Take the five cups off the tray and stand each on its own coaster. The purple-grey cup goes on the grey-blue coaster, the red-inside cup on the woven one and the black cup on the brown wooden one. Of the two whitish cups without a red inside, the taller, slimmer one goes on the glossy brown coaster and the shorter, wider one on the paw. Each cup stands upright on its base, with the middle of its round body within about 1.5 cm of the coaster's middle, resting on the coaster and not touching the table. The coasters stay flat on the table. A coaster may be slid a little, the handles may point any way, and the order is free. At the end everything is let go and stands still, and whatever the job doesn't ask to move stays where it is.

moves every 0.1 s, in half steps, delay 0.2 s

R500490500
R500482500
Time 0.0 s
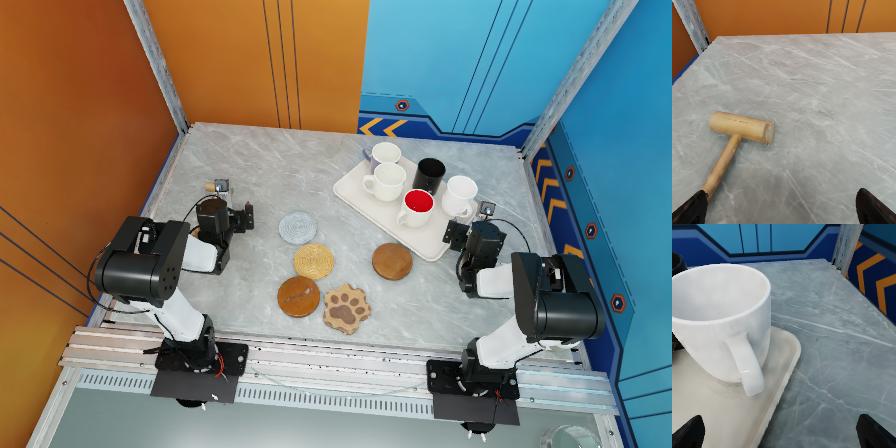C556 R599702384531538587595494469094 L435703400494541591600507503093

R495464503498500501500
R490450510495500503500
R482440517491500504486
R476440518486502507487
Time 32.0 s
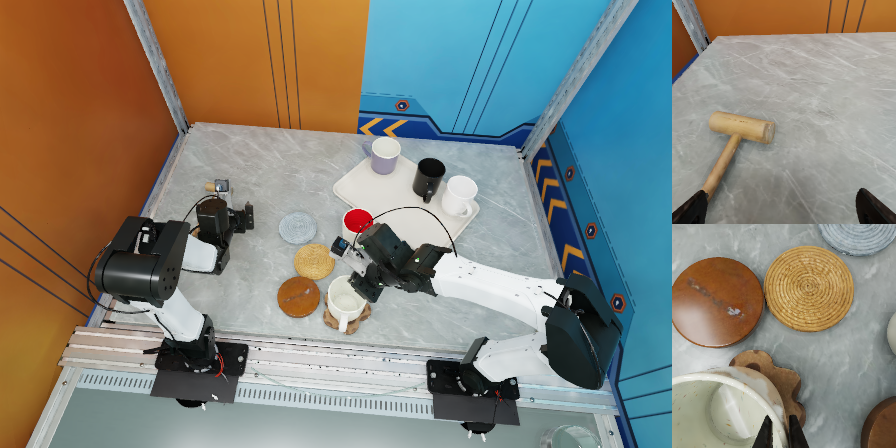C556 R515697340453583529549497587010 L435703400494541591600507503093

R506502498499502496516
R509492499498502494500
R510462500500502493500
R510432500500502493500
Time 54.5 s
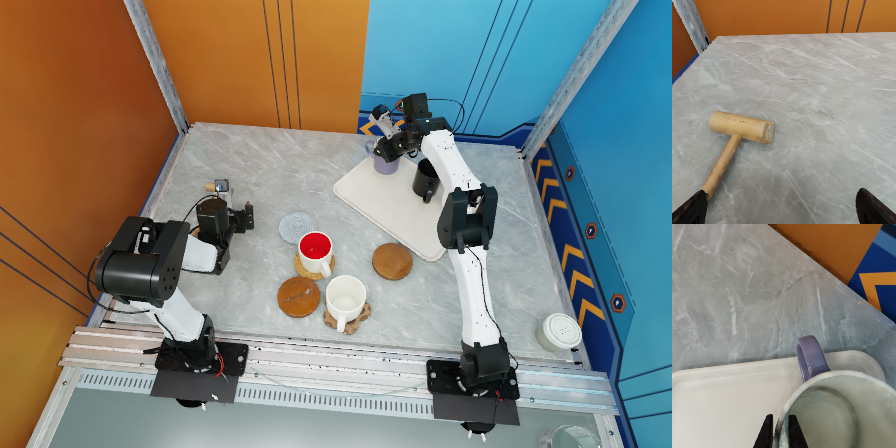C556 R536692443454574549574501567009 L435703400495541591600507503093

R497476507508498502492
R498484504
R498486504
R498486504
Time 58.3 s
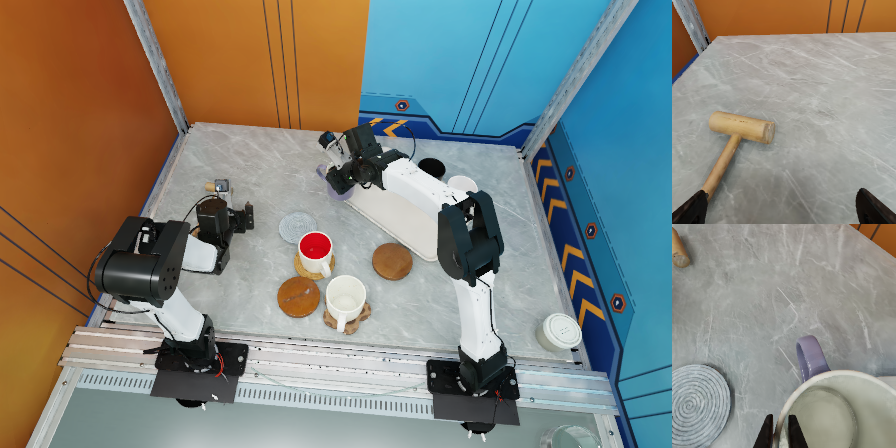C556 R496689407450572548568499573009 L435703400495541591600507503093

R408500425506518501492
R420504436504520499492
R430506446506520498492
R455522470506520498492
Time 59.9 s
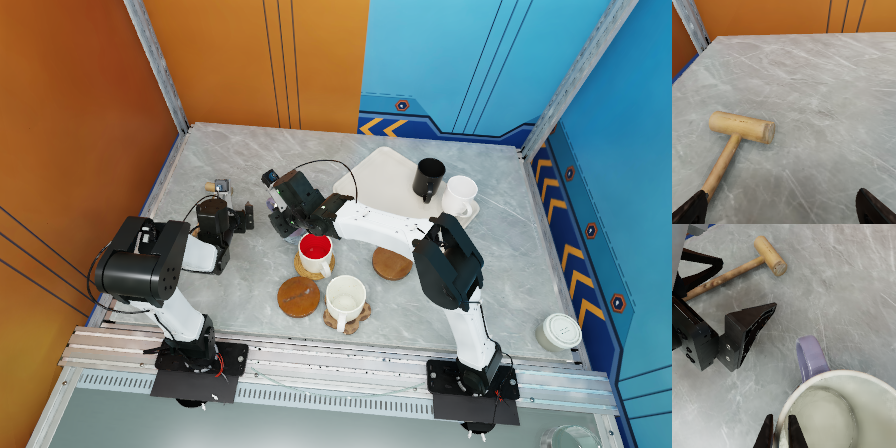C556 R469693382450570552571499570009 L435703400495541591600507503093

R506510508
R502496506
R499492503
R498492501
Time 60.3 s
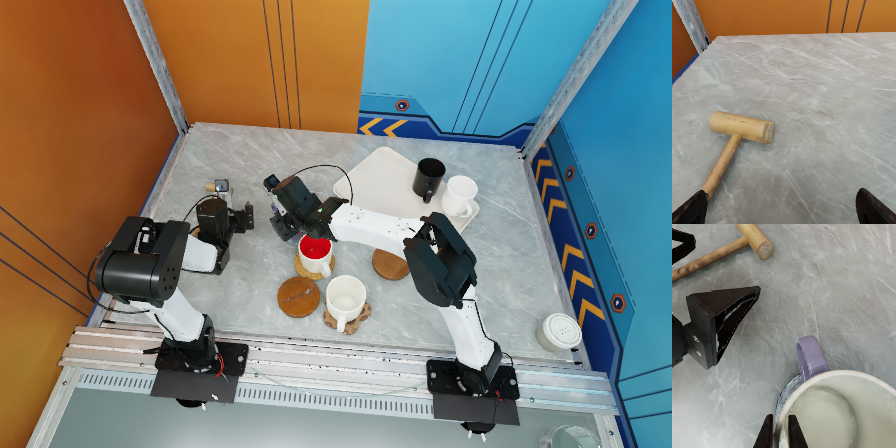C556 R470696383454571553573497568009 L435703400495541591600507503093

R498492501
R498492501
R498492501
R498492501
R498494501
R498494501
R498494501
R498504501
R498514501
R497516499501498502522
R499518498500498500522
R502512496497498499517
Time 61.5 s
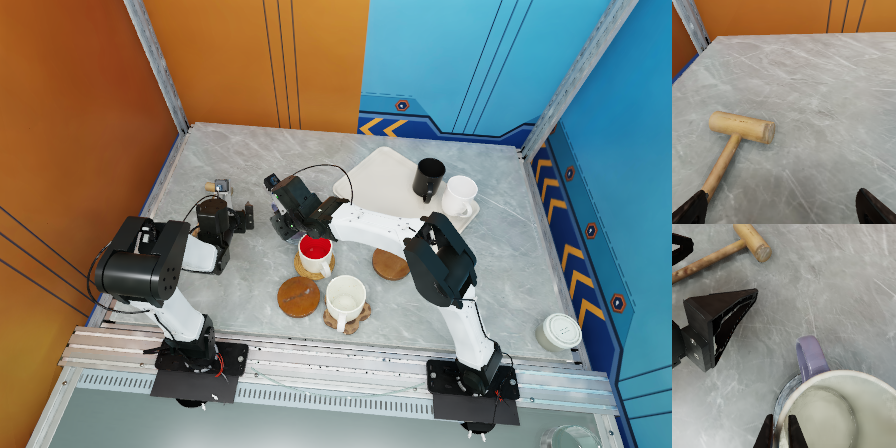C556 R470695384453570554574497568012 L435703400495541591600507503093

R511512488493498493500
R514490485492498491500
R515466483490498490500
R522466483489498488500
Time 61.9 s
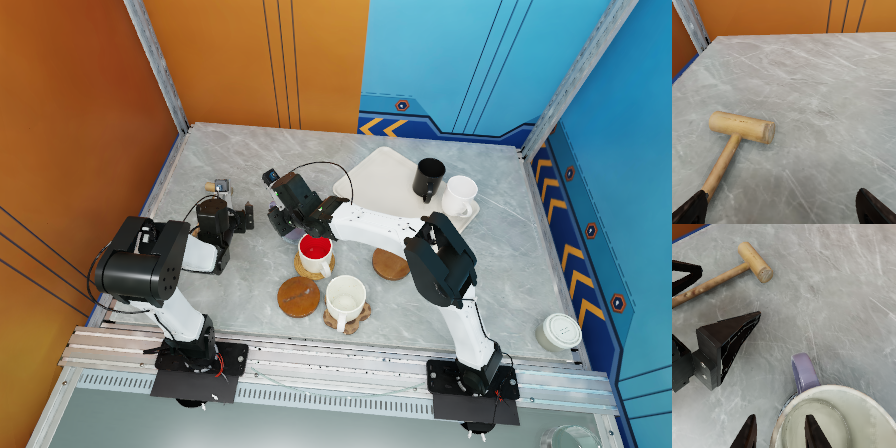C556 R468691386450565557574498567029 L435703400495541591600507503093

R531474479488500486500
R559504487484502484500
R582528496482504481500
R621542515478508479500
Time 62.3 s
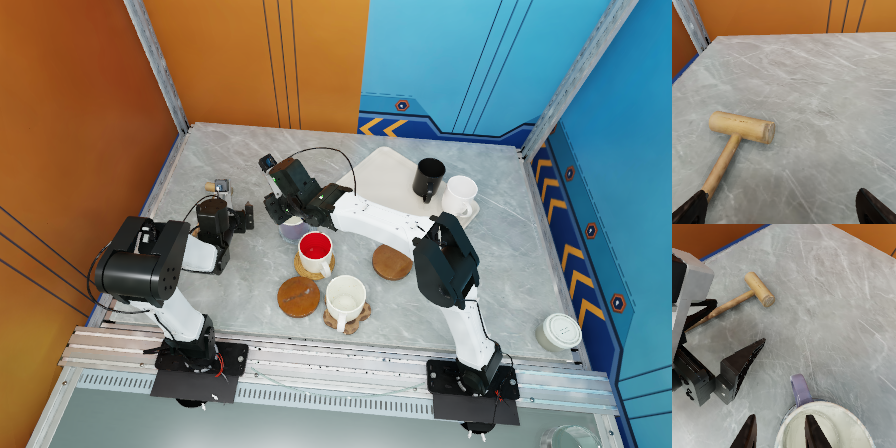C556 R469679388449563559575498566029 L435703400495541591600507503093

R650552522474510476500
R671558524472510476500
R674560522470510477500
R671562517469508480500
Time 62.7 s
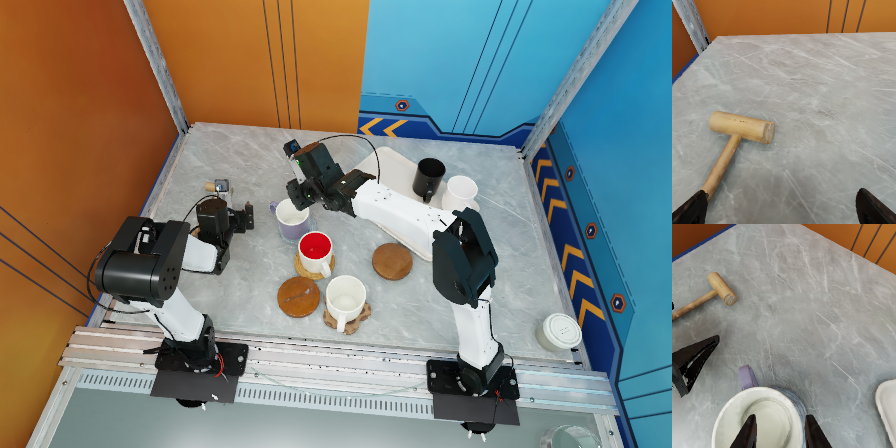C556 R488677398458566562581497558029 L435703400495541591600507503093

R666562513468506481500
R664564510466504482505
R661564509464504483505
R657562507463504484500
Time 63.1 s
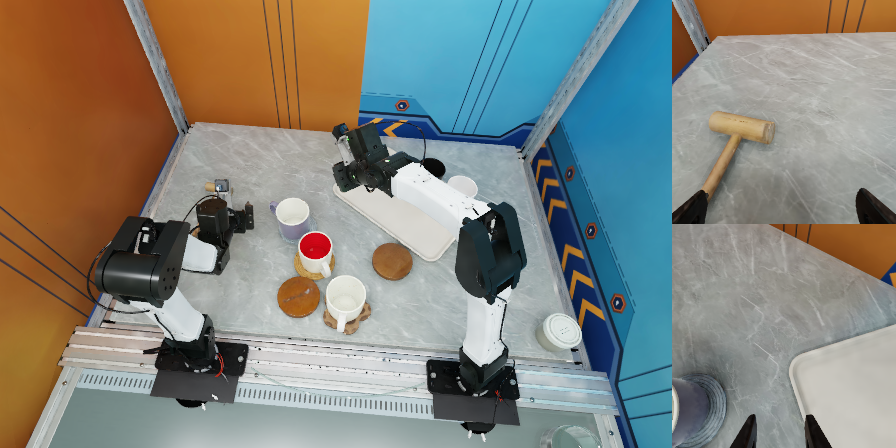C556 R516678410469571563587495548031 L435703400495541591600507503093

R653556508463504489500
R646552512464502490500
R643566515461502492500
R640584514456502491500
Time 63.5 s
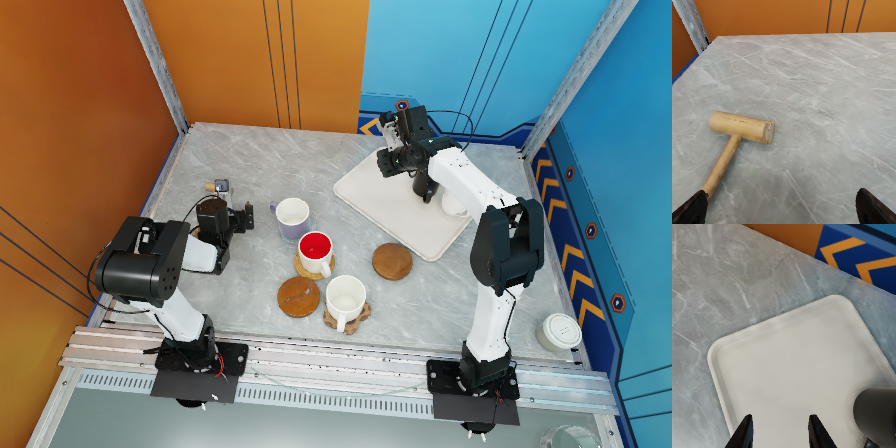C556 R545676420479574563592493539034 L435703400495541591600507503093

R638590511452504494500
R622586502454502497500
R606582493454502500500
R570580479458498502500
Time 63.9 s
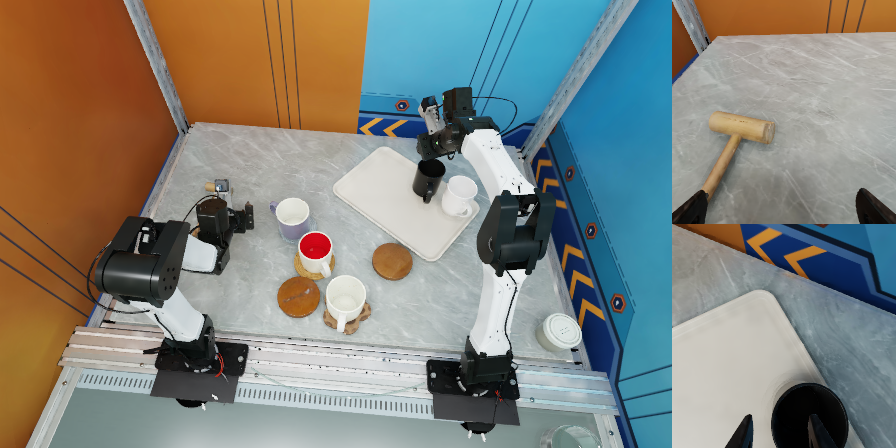C556 R575677432489579560595491529034 L435703400495541591600507503093

R541580472459496504500
R508584458460492505500
R487580456462490509500
R476576454465490509500
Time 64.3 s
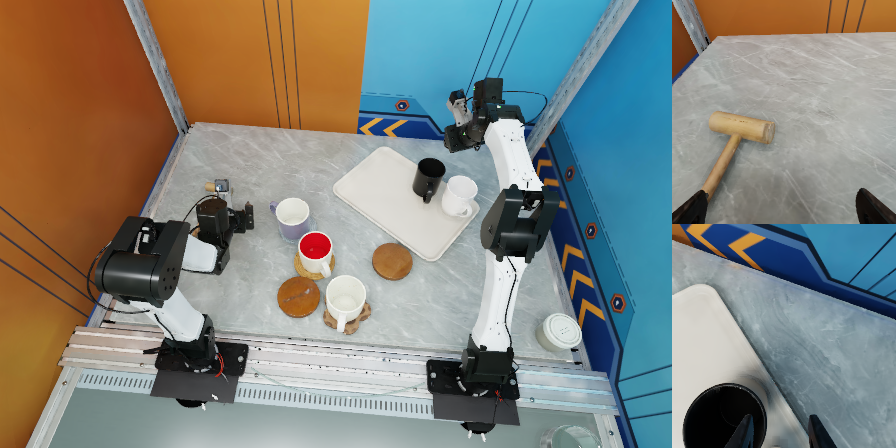C556 R587677436493581558596490526034 L435703400495541591600507503093

R476572458468492510500
R474570462470492509500
R477568462472492509500
R482562466474494508500
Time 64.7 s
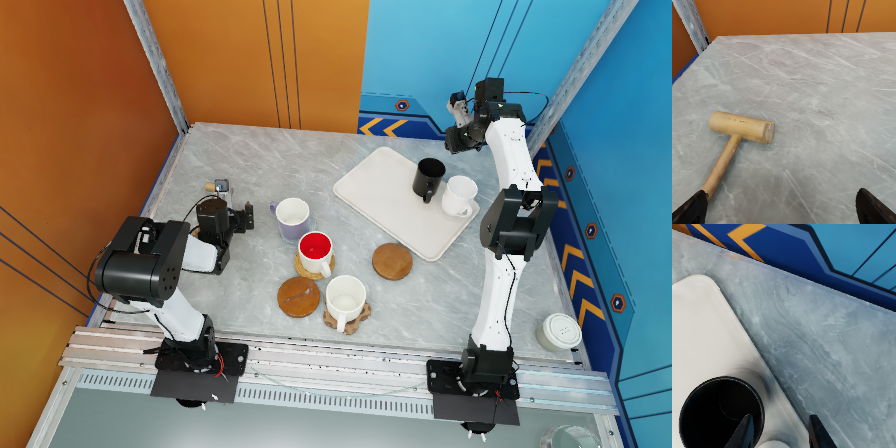C556 R586679434492583555596491528034 L435703400495541591600507503093

R485544471480496506500
R490528478487498502500
R494518487491498501500
R496508493
